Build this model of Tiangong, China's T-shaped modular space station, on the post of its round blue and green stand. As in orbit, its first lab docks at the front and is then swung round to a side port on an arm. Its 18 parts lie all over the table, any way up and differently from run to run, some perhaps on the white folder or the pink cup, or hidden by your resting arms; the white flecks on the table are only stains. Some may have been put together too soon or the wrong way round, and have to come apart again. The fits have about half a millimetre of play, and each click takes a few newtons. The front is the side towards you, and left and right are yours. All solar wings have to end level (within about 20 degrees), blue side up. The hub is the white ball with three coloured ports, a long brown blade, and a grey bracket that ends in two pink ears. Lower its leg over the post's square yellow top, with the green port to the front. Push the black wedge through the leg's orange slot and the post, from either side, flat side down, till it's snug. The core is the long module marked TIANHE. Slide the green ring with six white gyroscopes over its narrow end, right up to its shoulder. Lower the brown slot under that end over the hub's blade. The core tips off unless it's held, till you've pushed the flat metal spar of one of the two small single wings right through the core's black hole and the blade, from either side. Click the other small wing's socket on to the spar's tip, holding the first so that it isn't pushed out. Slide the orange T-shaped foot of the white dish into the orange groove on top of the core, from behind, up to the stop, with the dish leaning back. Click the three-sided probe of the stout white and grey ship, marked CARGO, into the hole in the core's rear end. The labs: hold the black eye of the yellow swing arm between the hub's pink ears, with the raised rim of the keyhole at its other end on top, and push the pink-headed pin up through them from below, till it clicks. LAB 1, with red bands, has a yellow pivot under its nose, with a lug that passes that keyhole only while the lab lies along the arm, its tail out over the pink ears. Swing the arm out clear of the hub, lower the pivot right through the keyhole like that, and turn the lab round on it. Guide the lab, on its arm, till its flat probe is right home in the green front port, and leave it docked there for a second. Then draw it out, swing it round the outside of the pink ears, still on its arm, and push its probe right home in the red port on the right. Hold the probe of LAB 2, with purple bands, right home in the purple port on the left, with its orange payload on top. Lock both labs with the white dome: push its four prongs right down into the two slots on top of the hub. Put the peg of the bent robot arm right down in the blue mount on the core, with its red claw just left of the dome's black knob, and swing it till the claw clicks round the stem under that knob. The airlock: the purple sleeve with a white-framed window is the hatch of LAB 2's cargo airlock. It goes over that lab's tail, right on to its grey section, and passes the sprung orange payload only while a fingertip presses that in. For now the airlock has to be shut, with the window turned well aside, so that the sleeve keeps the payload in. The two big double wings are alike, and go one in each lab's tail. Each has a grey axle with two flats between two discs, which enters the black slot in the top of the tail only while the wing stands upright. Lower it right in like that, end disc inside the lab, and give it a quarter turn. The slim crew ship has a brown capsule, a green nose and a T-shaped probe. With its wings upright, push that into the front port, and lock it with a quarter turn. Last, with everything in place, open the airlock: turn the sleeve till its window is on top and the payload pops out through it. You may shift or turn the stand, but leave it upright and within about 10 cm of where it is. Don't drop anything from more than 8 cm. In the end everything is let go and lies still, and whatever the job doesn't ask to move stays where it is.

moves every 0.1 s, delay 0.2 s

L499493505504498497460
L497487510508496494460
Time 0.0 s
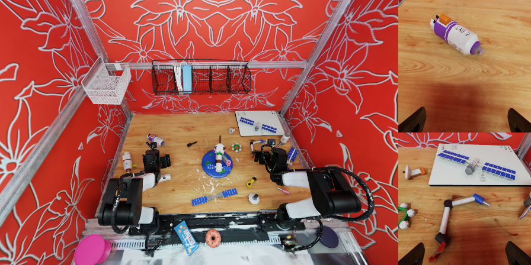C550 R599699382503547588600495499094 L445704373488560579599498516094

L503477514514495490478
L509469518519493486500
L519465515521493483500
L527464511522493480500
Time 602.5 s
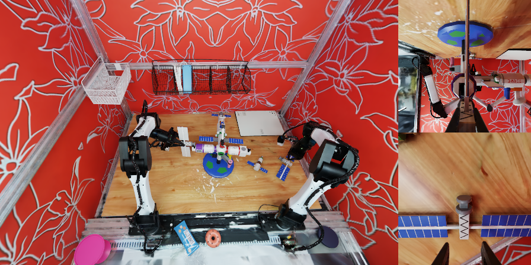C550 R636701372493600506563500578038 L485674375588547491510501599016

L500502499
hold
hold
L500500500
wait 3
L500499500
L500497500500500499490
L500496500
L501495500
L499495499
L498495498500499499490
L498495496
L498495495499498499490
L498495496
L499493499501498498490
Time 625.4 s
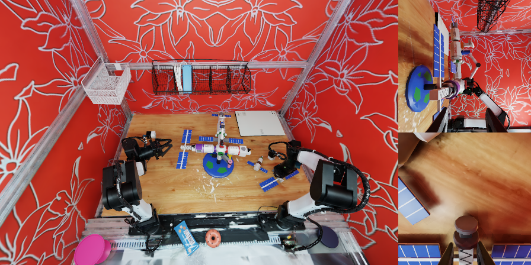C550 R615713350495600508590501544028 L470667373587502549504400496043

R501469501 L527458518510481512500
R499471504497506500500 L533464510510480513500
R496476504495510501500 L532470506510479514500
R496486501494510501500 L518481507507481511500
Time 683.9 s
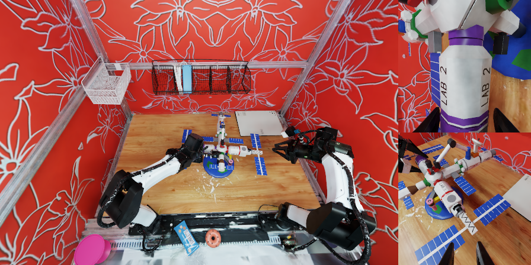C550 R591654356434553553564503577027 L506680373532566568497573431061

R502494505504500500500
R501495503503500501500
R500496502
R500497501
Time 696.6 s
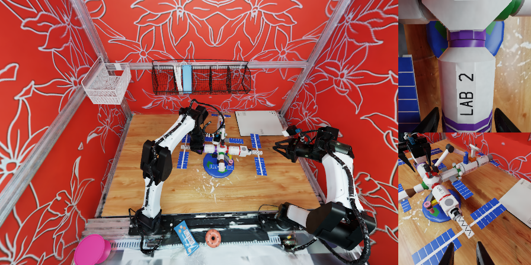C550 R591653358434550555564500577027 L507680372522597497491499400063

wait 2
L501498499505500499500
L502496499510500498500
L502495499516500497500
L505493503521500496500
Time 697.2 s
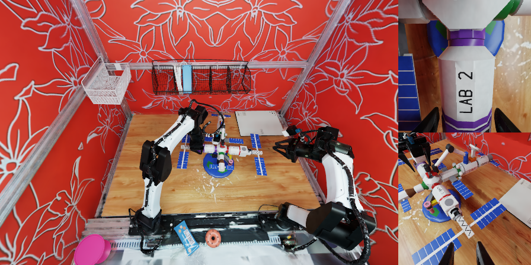C550 R591653358434550555564500577027 L506680371523597499491501400063

L507495507524499496500
L509497509525499496500
L510498509525498496500
L511498510525498495500
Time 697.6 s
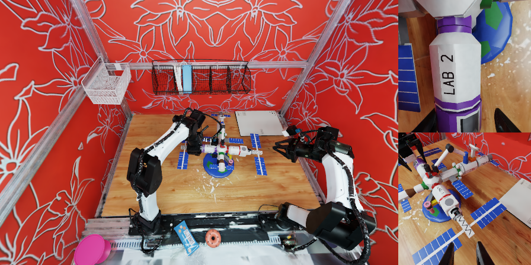C550 R591653358434550555564500577027 L504679369524596517491520402064

L512497511525498495500
L512497513525498495500
L512497513524498495500
L512497513523498495500
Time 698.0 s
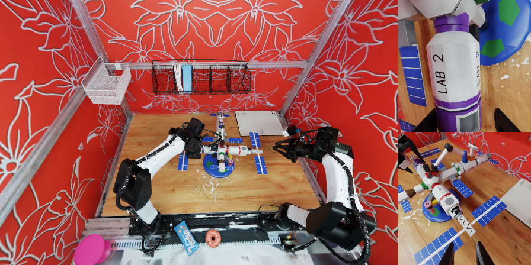C550 R591653358434550555564500577027 L503680369525589538491542410064

L512496513517498495500
L512495511511499496500
L512494510507499496500
L511495508505499497500
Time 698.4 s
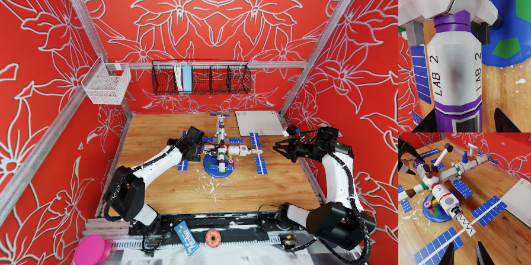C550 R591653358434550555564500577027 L504681370526580553492557418064

L510496506504500497500
L509497505503500497500
L508499505502500498500
L505500503
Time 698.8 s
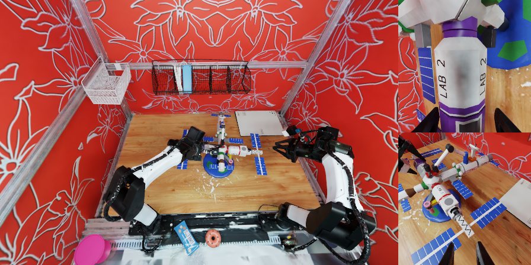C550 R591653358434550555564500577027 L505679371527578556493560420064

L503502502
L501503501
L500504501
L500503501
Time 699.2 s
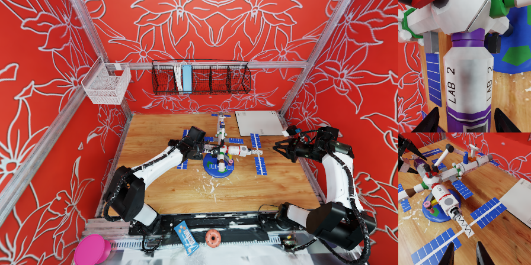C550 R591653358434550555564500577027 L506678372529576558494562422064

hold
hold
hold
hold
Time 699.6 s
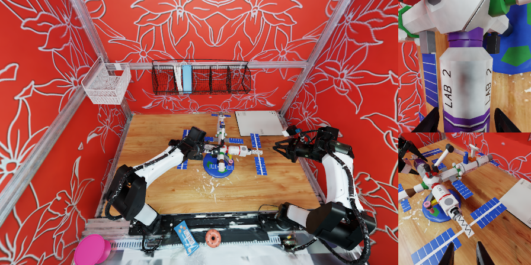C550 R591653358434550555564500577027 L506680372528577557494561421064

L500499500503499499500
L500499500506499499500
L501499500509499498500
L500497499511499498500
L501491501514499497500
L501487501516499496500
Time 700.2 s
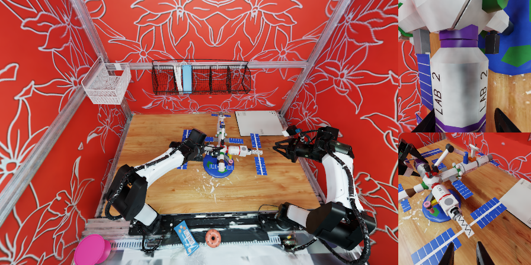C550 R591653358434550555564500577027 L506682372527576560494563423064

L501487501516499496500
L501488501516500497500
L502488501515500497500
L502488501514500498500
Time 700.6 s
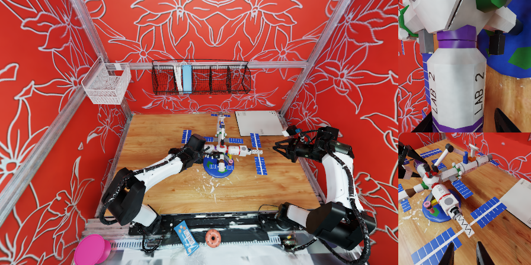C550 R591653358434550555564500577027 L507682372527567569497572431064

L501488501511501498500
L501489500508501499500
L501489500506502499500
L500489500505502499500
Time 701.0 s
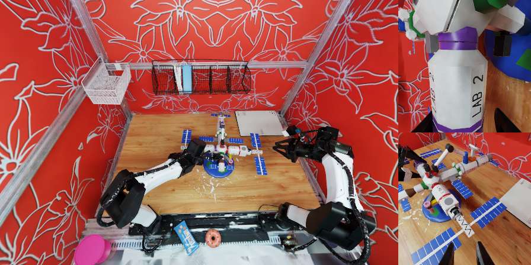C550 R591653358434550555564500577027 L507682372527561575498578437064

L500490499504501499500
L500492499503501499500
L500495500
hold
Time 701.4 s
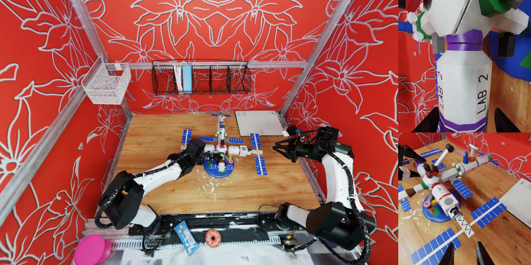C550 R591653358434550555564500577027 L507680372529558577498580440064

L499502499
hold
hold
hold
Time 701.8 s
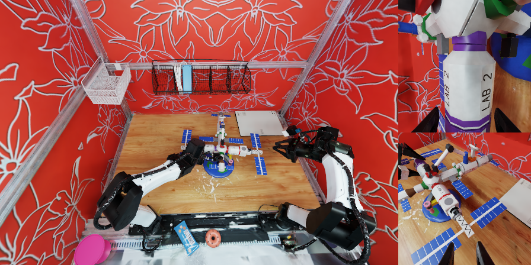C550 R591653358434550555564500577027 L507679372529557577498581441064

hold
L500500500500500500460
L500500500500500500460
L500500500500500500460
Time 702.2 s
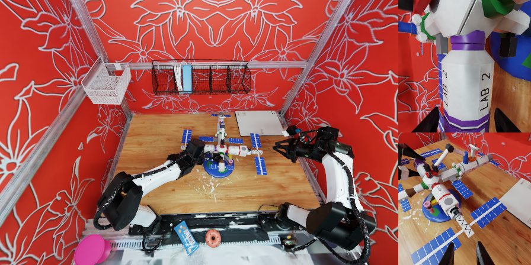C550 R591653358434550555564500577027 L507679372529557577498581441055

L500500500500500500460
L500500500500500500460
hold
hold
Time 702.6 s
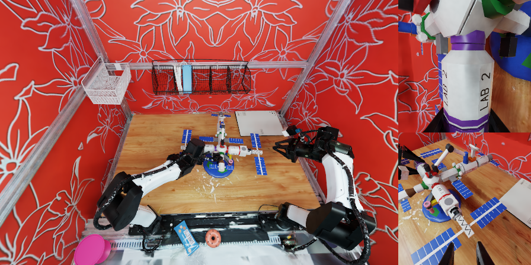C550 R591653358434550555564500577027 L507679372529557577498581441047

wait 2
L500501500497500500490
L500502499495500500490
L500502499491501500490
L501501499487501501490
L502501498483501501490
L502503499480501501490
L501504498478501501490
L501504498477501501490
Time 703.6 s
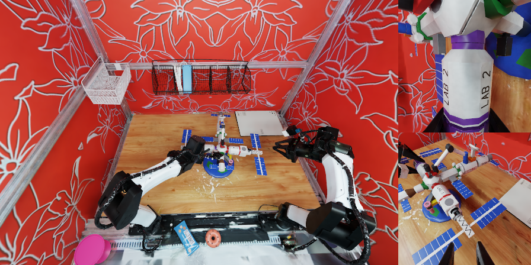C550 R591653358434550555564500577027 L507679372529564571496575434047

L501504497475501501490
L501504496474500501490
L501504496473500502490
L500504495473500502490
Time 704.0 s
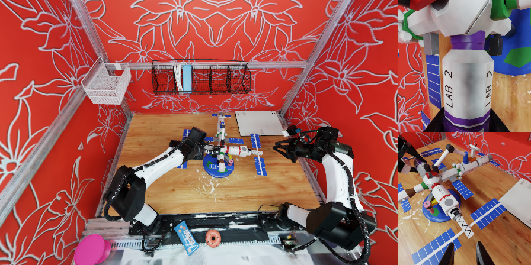C550 R591653358434550555564500577027 L507679372528577557494561421047

L500504495473500501490
L499503495473500501490
L499503495473500501490
L499503495473500501490
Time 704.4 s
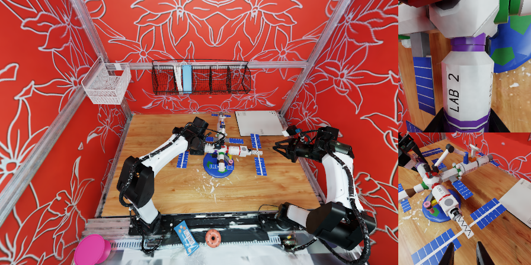C550 R591653358434550555564500577027 L507679372526589537492541409047

L499503495474501501490
L499502495475501501490
L499502495476501501490
L499502495477501500490
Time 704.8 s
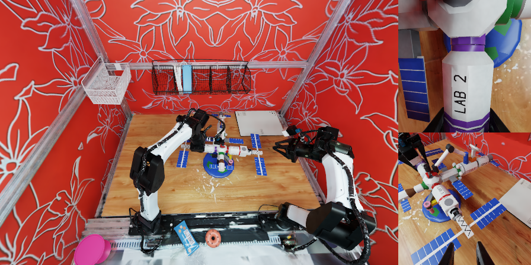C550 R591653358434550555564500577027 L507679372524596515491518402047

L499502494479501500490
L499502494480500500490
L498502494482500500490
L498502494484500500490
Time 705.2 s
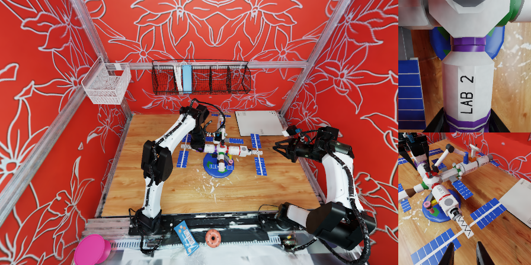C550 R591653358434550555564500577027 L507679372522597497491499400047

L498502495487500499490
L498502495491500499490
L498502495493500499490
L498502495494500499490
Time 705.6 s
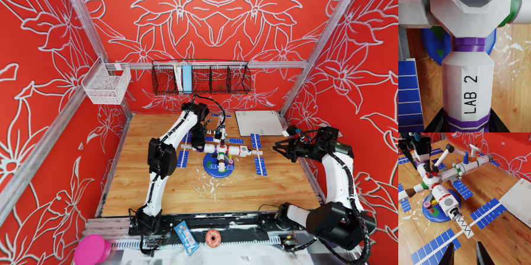C550 R591653358434550555564500577027 L507679372521597487491489401047

L498502495494500499490
L499502496494500499490
L499502496495500500490
L499502497497500500490
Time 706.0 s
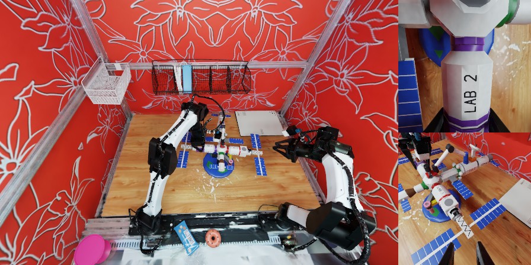C550 R591653358434550555564500577027 L507679372522596485491487401047

L499502497
L500502498
L500502498
L500502498
L500502498
L500502498
hold
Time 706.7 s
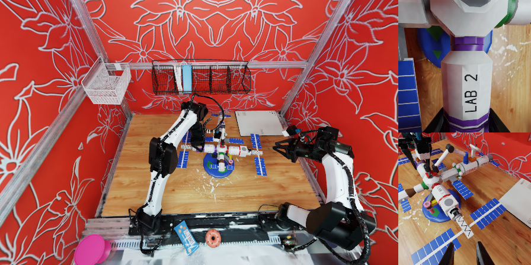C550 R591653358434550555564500577027 L507679372523596483491484402047

hold
hold
hold
hold
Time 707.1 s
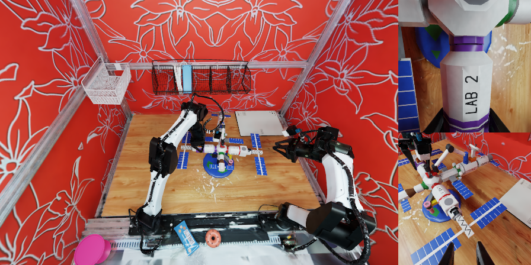C550 R591653358434550555564500577027 L507680371523596482491484402047

hold
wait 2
L500499499500500500514
L500499500500500500513
L500499500500500500512
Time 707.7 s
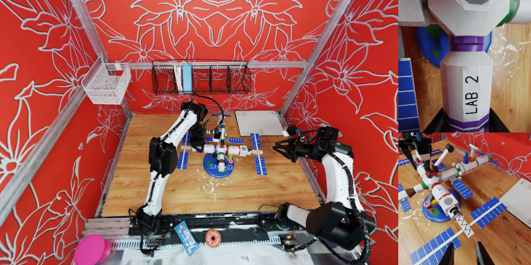C550 R591653358434550555564500577027 L507680371523596482491484402047

L500498499
L500498500
L499498500
L499498500
L500498500
L500498499
L500498499
L499498500
L499498500
L500498500
L500498500
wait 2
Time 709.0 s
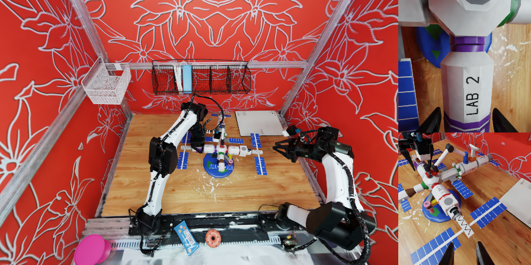C550 R591653358434550555564500577027 L507680372523596482491484402059

hold
hold
hold
hold
L499500498
L499500498
L499500498
L499500498
L499500498
L499500498
L499500498
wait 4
L499495500502500500500
L498490502505500500500
L497482502509500499500
L496475502512500499500
L493469502515500498500
L492470503516499498500
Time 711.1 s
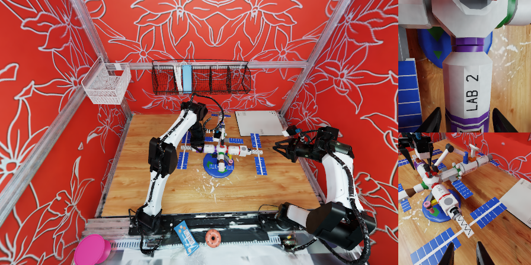C550 R591653358434550555564500577027 L507678372524596484491486401059

L488476504516496497500
L486481508516494495500
L480485509515489491500
L476485512516485486500
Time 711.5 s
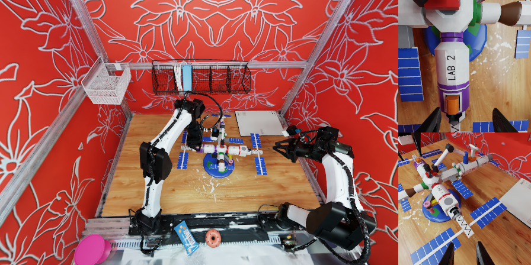C550 R591653358434550555564500577027 L503668367525597492491494401059

L472486513515481482500
L475484513515480479500
L478484513515480477500
L479485512515481477500
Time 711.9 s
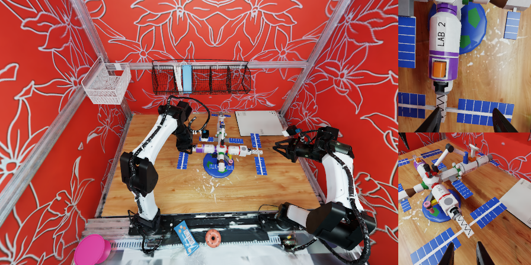C550 R591653358434550555564500577027 L492665362532595502504501400059

L478485512515481477500
L478483512515481477500
L477482512515482477500
L476482511515482478500
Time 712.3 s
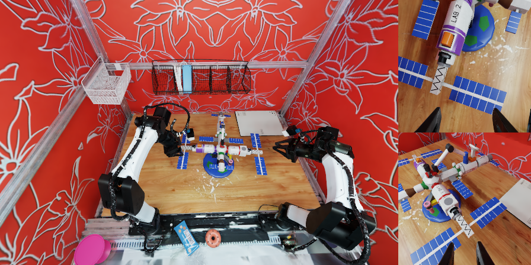C550 R591653358434550555564500577027 L481662357546587516526504404059

L474482510515483478500
L473482509515483478500
L484484512513489484500
L486485512513491486500
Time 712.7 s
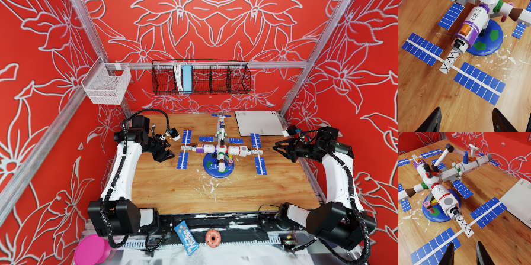C550 R591653358434550555564500577027 L471659354556576533547504412059

L486486512512492487500
L481488510512490487500
L486488511511493491500
L490489511511495492500
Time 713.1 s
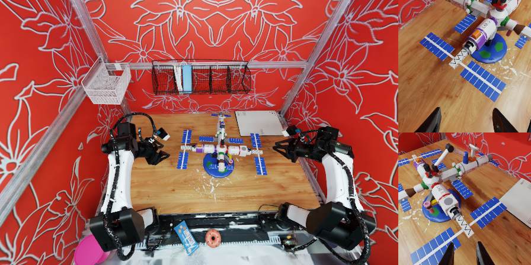C550 R591653358434550555564500577027 L465657352560566544559501419059

L490490511511496493500
L488492511510495493500
L489492510510496495500
L490492510510497495500
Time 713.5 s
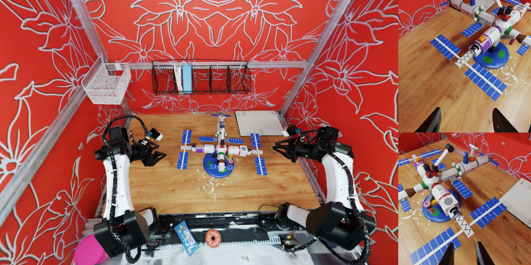C550 R591653358434550555564500577027 L461655351562560551565498424059

L490493509510497496500
L489494508509497496500
L491495508509498497500
L494495509509499498500
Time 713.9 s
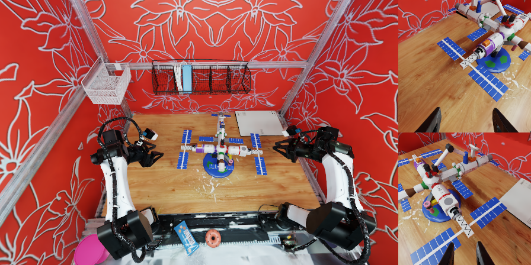C550 R591653358434550555564500577027 L458654351562556555569496427059

L497497509508500499500
L497497509508500500500
L496497510508500501500
L496497510508500501500
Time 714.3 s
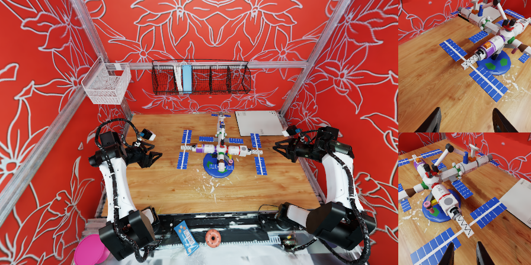C550 R591653358434550555564500577027 L458653350562553557570495428059

L495497511507500501500
L495496510507500502500
L496496509506500502500
L497498507504500502500
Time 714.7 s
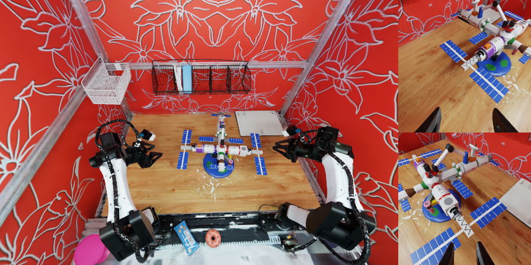C550 R591653358434550555564500577027 L457653351563552558570496428059

L498499504
L499500502
hold
hold
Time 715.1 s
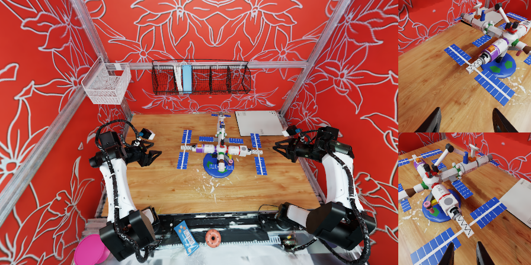C550 R591653358434550555564500577027 L457652353562550561570501428059

hold
hold
hold
hold
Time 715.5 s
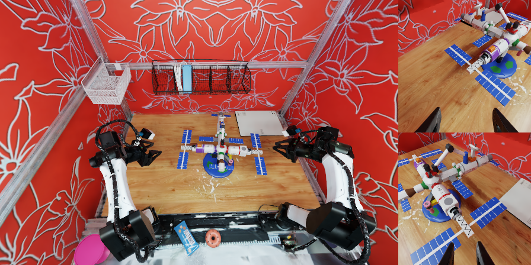C550 R591653358434550555564500577027 L456652353562550561570501428059

hold
hold
hold
hold
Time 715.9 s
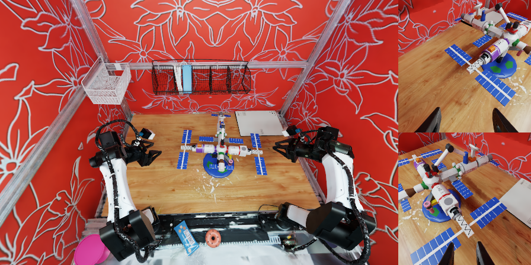C550 R591653358434550555564500577027 L456652353562550561570501428059

hold
hold
hold
hold
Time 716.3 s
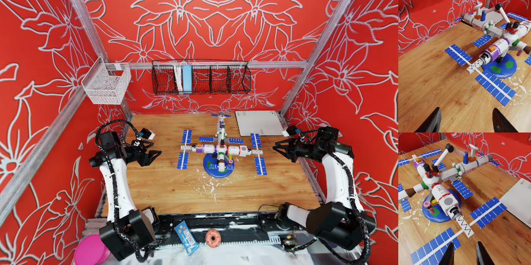C550 R591653358434550555564500577027 L456652353562550561570501428059

done
